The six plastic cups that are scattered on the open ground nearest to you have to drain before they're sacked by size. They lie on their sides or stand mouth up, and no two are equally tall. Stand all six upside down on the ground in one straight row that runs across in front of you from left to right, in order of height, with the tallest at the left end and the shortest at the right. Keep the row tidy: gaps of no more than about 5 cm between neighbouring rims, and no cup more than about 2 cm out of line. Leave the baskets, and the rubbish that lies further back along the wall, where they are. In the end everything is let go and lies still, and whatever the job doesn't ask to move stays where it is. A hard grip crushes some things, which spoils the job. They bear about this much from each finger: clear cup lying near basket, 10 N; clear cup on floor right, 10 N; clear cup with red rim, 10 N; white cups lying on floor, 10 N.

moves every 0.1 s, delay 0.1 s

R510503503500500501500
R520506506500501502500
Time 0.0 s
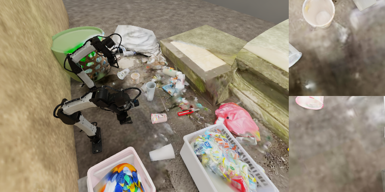C550 R477684360545589511529498404094 L439683490547588510526497404094

R541515514501502504500
R559518522502504503500
R571523529502505502500
R574528532501507501500
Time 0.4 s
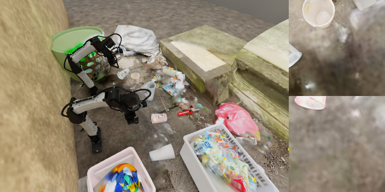C550 R488692365536593512529500404094 L439683490547588510526497404094

R570533535501507500500
R566536537501508499500
R561541538500508499500
R558544540500508499500
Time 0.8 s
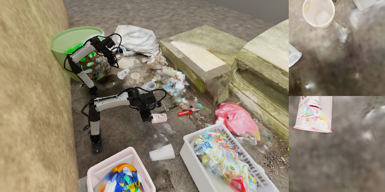C550 R508707376530595510526502404094 L439683490547588510526497404094

R553550541500508500500
R548553541500508500500
R539549536499508499500
R532543532499507499500
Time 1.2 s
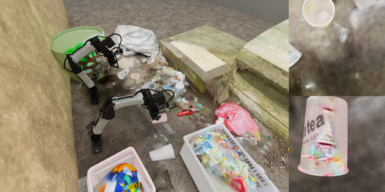C550 R522726389525596508522502403094 L439683490547588510526497404094

R523528523500506497500
R519517516500505497500
R513506508500505497500
R511502505500504497500
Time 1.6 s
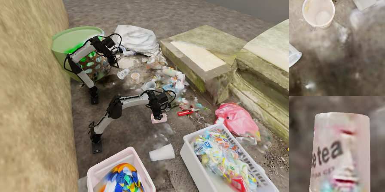C550 R527737396524597506520501402094 L439683490547588510526497404094

R508501503500503498500
R506501503500502498500
R506501503
R505501503
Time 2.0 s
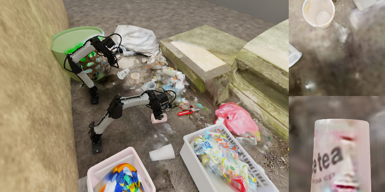C550 R528737397526596506518501402094 L439683490547588510526497404094

R505501503
R504501502
R504501502
R504502502
R504501502
R504501502
R504502502
R504502502
R504502502
R504502502
R504502502
R503502502
R503501502
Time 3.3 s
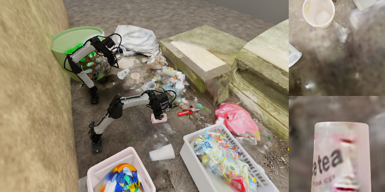C550 R529737397526596506517501402094 L439683490547588510526497404094

R502500502
R502498501
R502499501
R502499501
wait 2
R503506500499501500500
R505512500499501501500
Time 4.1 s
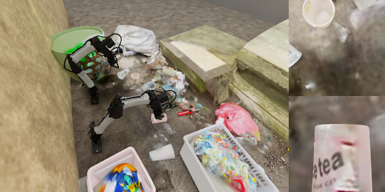C550 R529737397527596505517501401094 L439683490547588510526497404094

R507524499498501503500
R508531498498501504500
R507531497498501504500
R504521496499501503500
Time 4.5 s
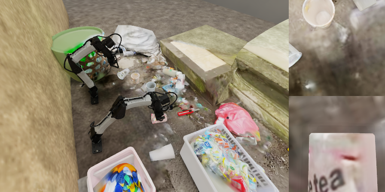C550 R531745398524597504516500401094 L439683490547588510526497404094

R504514496499501502500
R504510497
R504511498500501501500
R501513496499501503500
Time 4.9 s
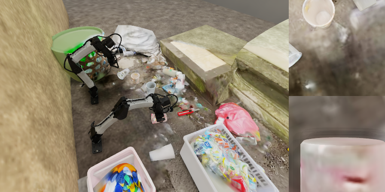C550 R532750398521598503516499401094 L439683490547588510526497404094

R500513496499501503500
R499510496499501503500
R498508495499501503500
R499508495
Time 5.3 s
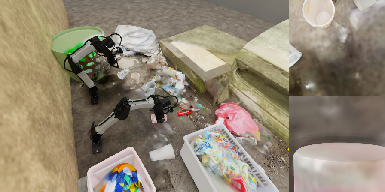C550 R532754398520598502516499401094 L439683490547588510526497404094

R498510495499501503500
R497508496499501503500
R498505496
R498502496
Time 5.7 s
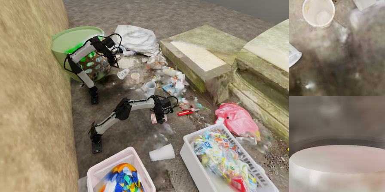C550 R532756398519598502516499401094 L439683490547588510526497404094

R498500495
R497501495
R497501495
R497501495
R497501495
R497501495
R497501495
R497501495
R497501496
R497501496
R497501496
R497501496
R497501496
R497501496
R497501496
R497501496
R497501496
R498500497
R498500497
R498500497
R498500497
R499500497
R499500497500500501495
R499500497500500501495
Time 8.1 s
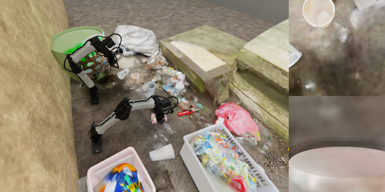C550 R533756398519598502515499401093 L439683490547588510526497404094

R498500498500500501495
R498500499500500501495
R498500499500500501495
R498500499500500501495
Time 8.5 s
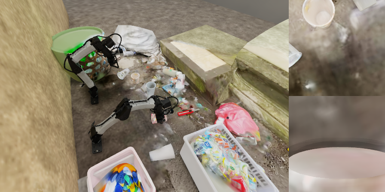C550 R533756398519598502515499401086 L439683490547588510526497404094

R498501499500500501495
R498500499500500501495
R498501499500500501495
R498500499500500501495
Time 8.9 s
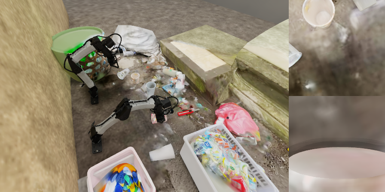C550 R533756398519598502515499401079 L439683490547588510526497404094

R498500499500500501495
R498500499500500501495
R498500499500500501495
R498500499500500501495
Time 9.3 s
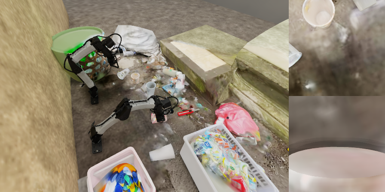C550 R533756398519598502515499401073 L439683490547588510526497404094

R498500499500500501495
R498493499500500500509
R498486499501500498500
R488476502502505497500
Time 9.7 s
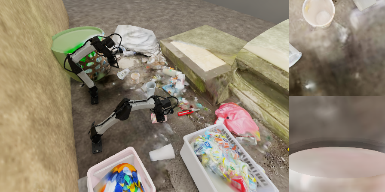C550 R533756398519598502515499401073 L439683490547588510526497404094

R478467505503510496500
R461464510504519495500
R454462515505525493500
R450467519506528491500
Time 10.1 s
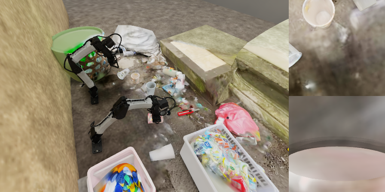C550 R522754395513599498503498400073 L439683490547588510526497404094

R452473519506529489500
R459482511506528488500
R465487505506527488500
R476492503505522489500
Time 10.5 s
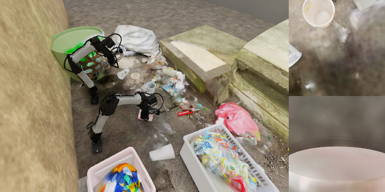C550 R503750397513599495478498403073 L439683490547588510526497404094

R483495504504518490500
R494497506503512491500
R499499507502507493500
R504495507502503493500
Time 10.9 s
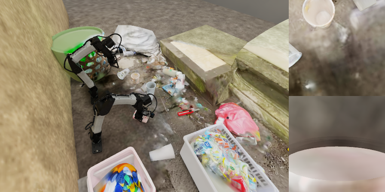C550 R495752396514599493461499408073 L439683490547588510526497404094

R505494507502501493500
R504494506502500494500
R503494506502499494500
R503494506501499495500
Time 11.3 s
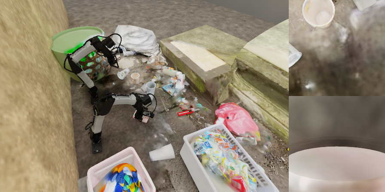C550 R496752397515599493458500409073 L439683490547588510526497404094

R502494506501499495500
R502494505501499495500
R502494505501499495500
R502494505501498495500
R502494505501498495500
R502494506501498495500
R502494505501498495500
R502494505501498495500
R502494506501498495500
R502494506501498495500
R502494505501498495500
R502494505501498495500
R502494505501498495500
R502494505501498495500
R502494505501498495500
R502494505501498495500
R502493505501499496500
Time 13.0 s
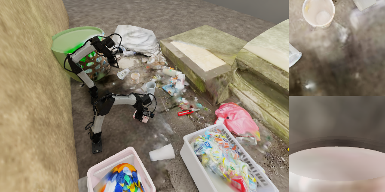C550 R496753397516598494458501409073 L439683490547588510526497404094

R503492503501499496500
R503494502501500497500
R502494501
R501495501
